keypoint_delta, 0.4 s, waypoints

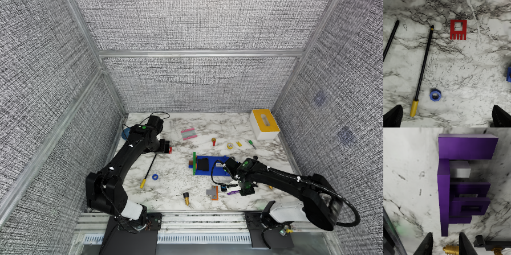R 267 838 280, 24 97 4, -11 -1 99, 29. L -186 717 438, -1 97 26, 100 0 2, 93. Camera 897, -1 77 64, 100 1 0

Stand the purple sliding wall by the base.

R508524501502500502503501493 L500500500504500500495500500
